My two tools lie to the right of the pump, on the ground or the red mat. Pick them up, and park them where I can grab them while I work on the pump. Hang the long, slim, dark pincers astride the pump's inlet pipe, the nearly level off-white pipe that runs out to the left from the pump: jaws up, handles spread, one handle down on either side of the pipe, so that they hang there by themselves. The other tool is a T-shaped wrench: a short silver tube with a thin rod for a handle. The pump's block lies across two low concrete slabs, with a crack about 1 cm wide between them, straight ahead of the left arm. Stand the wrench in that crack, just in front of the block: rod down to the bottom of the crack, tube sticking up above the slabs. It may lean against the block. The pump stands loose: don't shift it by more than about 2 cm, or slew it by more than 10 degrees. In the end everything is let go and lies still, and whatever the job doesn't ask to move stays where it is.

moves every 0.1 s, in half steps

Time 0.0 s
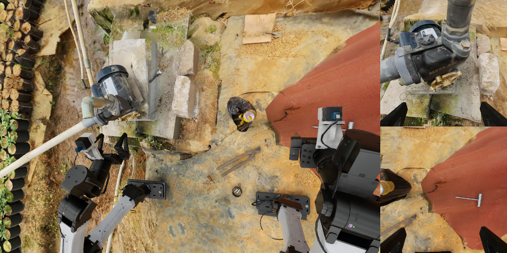C573 R540650244501589546600499501094 L386646244498554584600499503095

L521518486492510503460
L542536471485520507460
L549540468483522509460
L551548466479524510471
L551550466477522510481
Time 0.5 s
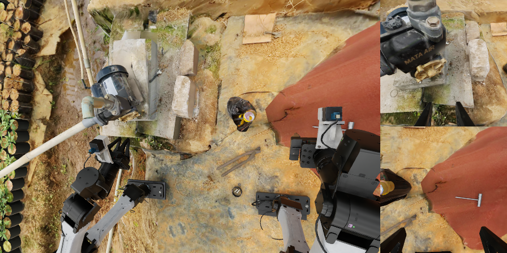C573 R540650244501589546600499501094 L395651239507561579599502489029

L544546472479520510495
L550548474479520510500
L556554477477520512500
L554548476479520510500
L556548477479518512500
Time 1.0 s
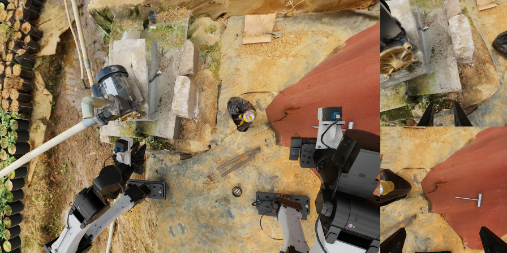C573 R540650244501589546600499501094 L407661235514573567596507472027

L558548475477520512500
L558540475479518510500
L560538475481518508500
L564534473481520508500
L566528473483520507500
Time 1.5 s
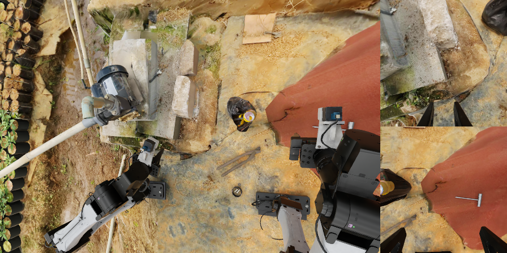C573 R540650244501589546600499501094 L418672230515583554590511458027

L569528472481520506500
L569530470481520506500
L569532468481520506500
L569534464481520508500
L569536462481520508500
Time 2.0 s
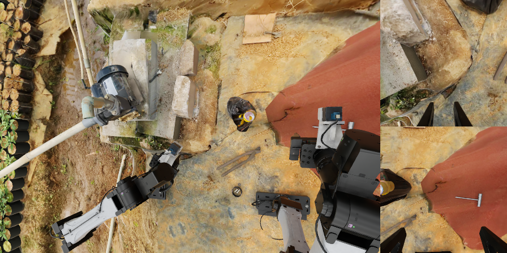C573 R540650244501589546600499501094 L433681223516591539580511442027

L572536460481520508500
L570536458481520508500
L568536455479520508500
L568536455479522508500
L545522470485514507500
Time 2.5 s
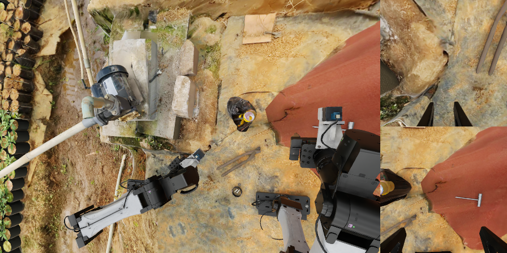C573 R540650244501589546600499501094 L446691215514596525570508430027

L545524468485516507500
L547528462485518507500
L560538455483522509500
L562550451483522511500
L560552455483522511500
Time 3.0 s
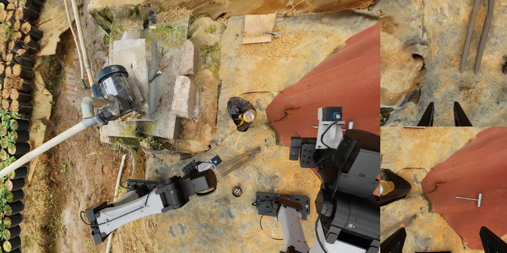C573 R540650244501589546600499501094 L456699208510598514562505421027

L553546462485518509500
L542542473488514505500
L532538481492510501500
L523534486494508501500
L519528490496508500500
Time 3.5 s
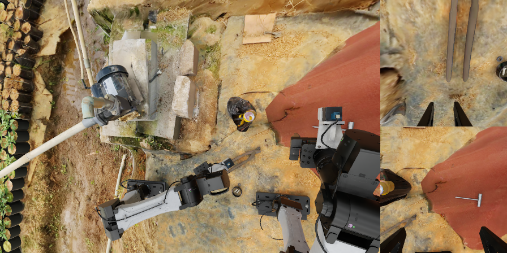C573 R540650244501589546600499501094 L463707204508599507556502417027

L513530491498506502500
L507528493
L501530492
L497532492498504506500
L497532492498504506500
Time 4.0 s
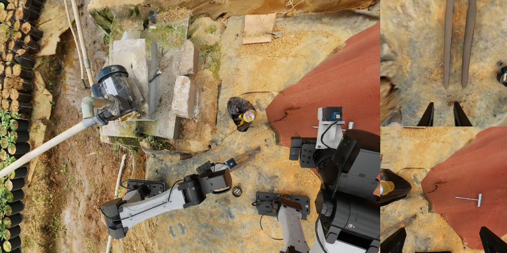C573 R540650244501589546600499501094 L465711204510599507555501417027

L497532492498504506500
L497528492498504506500
L497522492498502506500
L495518494
L495514492
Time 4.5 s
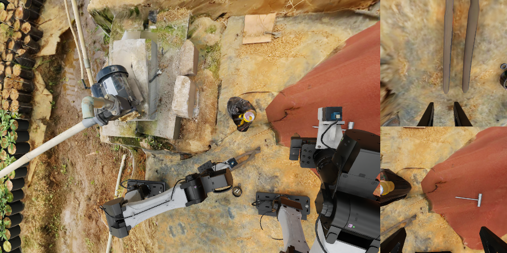C573 R540650244501589546600499501094 L465713204510599507555501416027

L493514491498502506500
L491514491498502506500
L491514491498502506500
L491514491498502506500
L493512491498502506500
L493510491498502506500
L493512491498502506500
L493512491498502506500
L493510491498502506500
L493512491498502506500
L495522492498502506500
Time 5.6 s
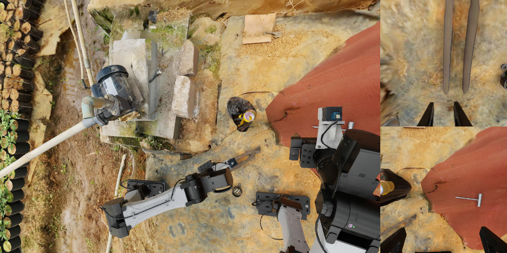C573 R540650244501589546600499501094 L465713204510599507555501416027

L497534490498504506500
L499544488498504506500
L499550488497504508500
L501546488498504506500
L503542490498504504500
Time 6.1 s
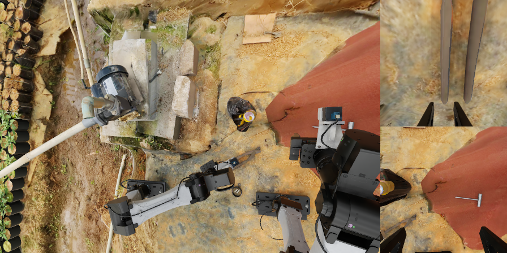C573 R540650244501589546600499501094 L466719204509599507554501416027

L501540492
L501538492
L504536496498504504500
L510532499498504506500
L516526503498502506500
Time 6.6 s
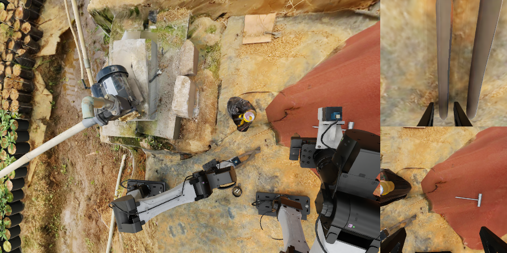C573 R540650244501589546600499501094 L467725204509599506554501416027

L521516508
L521508510
L510508505
L506508504
L508508505
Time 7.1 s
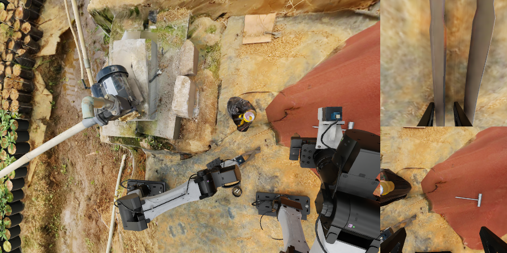C573 R540650244501589546600499501094 L471726205509599507553501415027

L511508507
L513510509
L509510507
L506512504
L500512502
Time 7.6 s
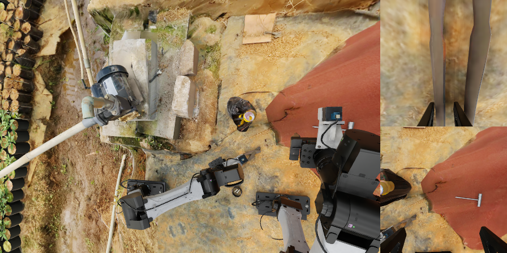C573 R540650244501589546600499501094 L473725206509599506553501415027

L500512502
L500512502
L500512502
L500512502
L500512502
L500512502
L500512500
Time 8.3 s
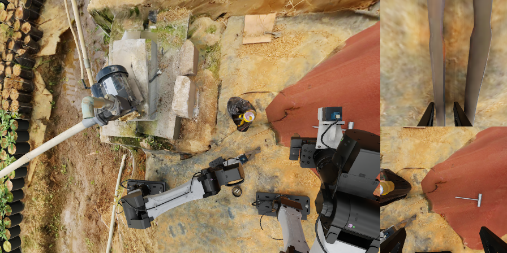C573 R540650244501589546600499501094 L473725206508600505553500415027

L500510500
L500510500
L500510500
L500510500
L500510500500500500473
L500510500500500500473
L498510502502500502485
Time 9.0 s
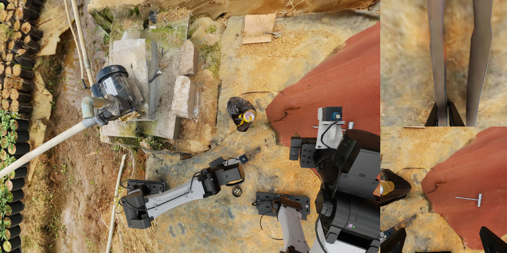C573 R540650244501589546600499501094 L473725206508600505553500415015

L498510502502500502485
L498510502502500502485
L498510502
L498510502
L498510502
L498510502
L494480501
L492450503
L488420503
L484394503
L484374505
L482356504505500492490
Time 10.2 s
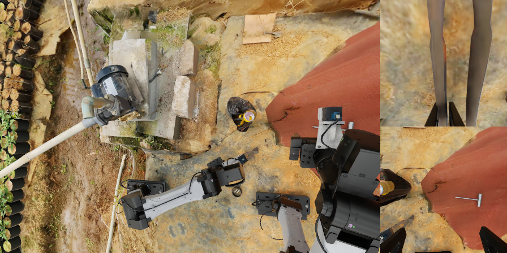C573 R540650244501589546600499501094 L470719205502600502552501415015

L488370505505500488490
L494392503507500487490
L498420504507500487490
L498438502505500488490
L500440502505500488490
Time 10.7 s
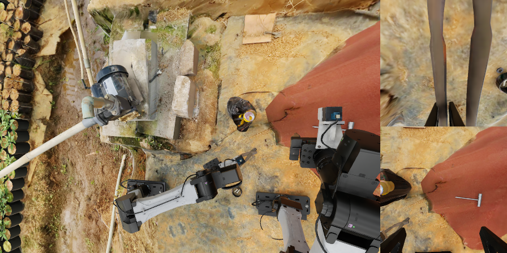C573 R540650244501589546600499501094 L469712206502600503553501415015

L504440502507500489490
L504440504507500487490
L506440504507500487490
L506440504507500487490
L506440504507500487490
L506440504507500487490
L506440504507500487490
L506440504507500487490
L506442504507500487490
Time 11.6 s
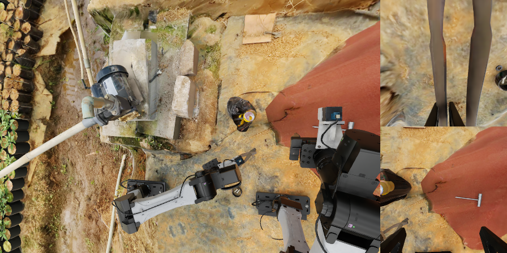C573 R540650244501589546600499501094 L468710205503600503553501415015

L508450505505500488490
L508466505505500490490
L506484504
L502490502
L502490502
L502490504
L502490502
L502490502
L502490502
L502490502
L502490502
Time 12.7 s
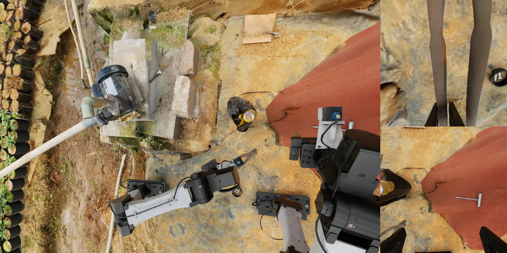C573 R540650244501589546600499501094 L469706206506600504553500415015

L502490502
L502492502
hold
hold
hold
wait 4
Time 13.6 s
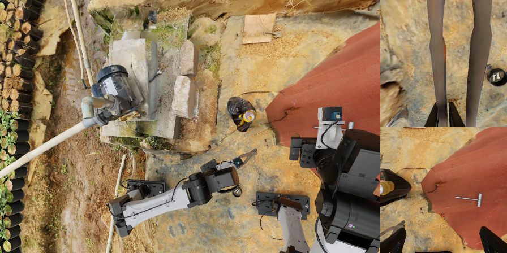C573 R540650244501589546600499501094 L470704206508600505553500415015

hold
hold
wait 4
L462474499508498503490
L424444496518494503490
L390420501526492504490
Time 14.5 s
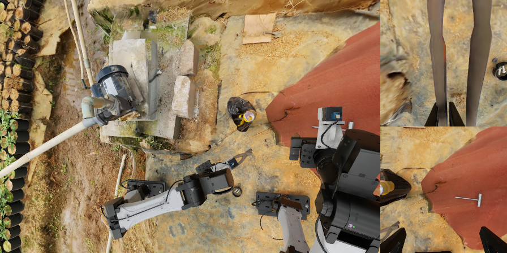C573 R540650244501589546600499501094 L463701206507599509553504415015

L379406512530488504490
L392422521528488504490
L402448526525488508490
L409468529521488512490
L432484526515490513490
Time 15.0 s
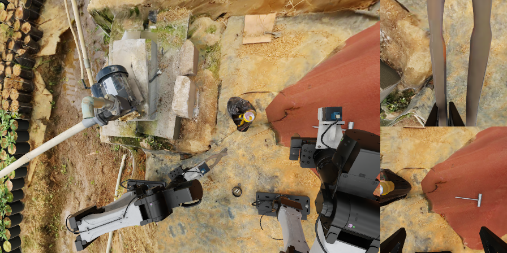C573 R540650244501589546600499501094 L444685208508596525557517420015

L433478529517490511490
L431474530519490508490
L419468533521490508490
L433472529517490507490
L435470531519490510490
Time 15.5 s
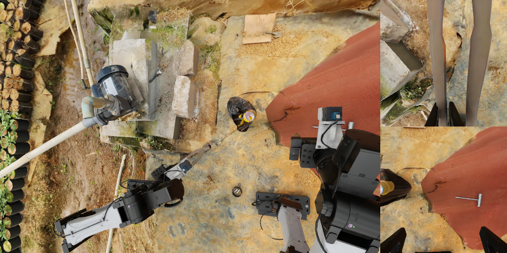C573 R540650244501589546600499501094 L432679212506593536562525425015

L431474530519490512490
L417474533519490512490
L431478528517490509490
L432474526519490512490
L431474528519490514490
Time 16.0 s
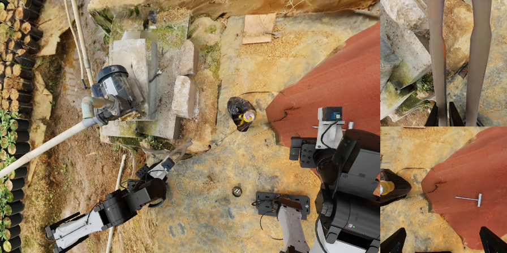C573 R540650244501589546600499501094 L419673216503589545565533431015

L419472531521488514490
L434476527517490511490
L432474524519488514490
L432472524519488514490
L419468527521484516490
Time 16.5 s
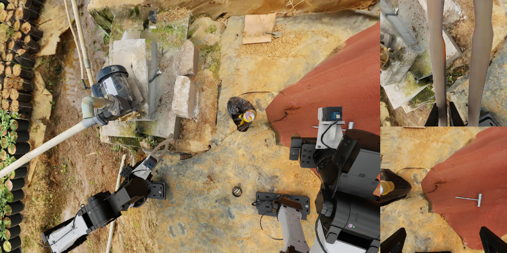C573 R540650244501589546600499501094 L407668219498585553568540438015

L434474523519488514490
L434468521519486514490
L432468520519486516490
L422460524523480516490
L438466521519484514490
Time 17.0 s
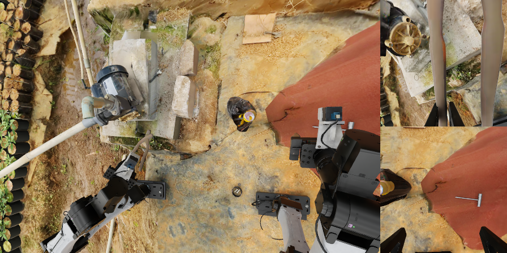C573 R540650244501589546600499501094 L391661222489577563571550451015

L424452520525480516490
L406438520529474518490
L388418517537466519490
L385402513540464521490
L397390512542464522490
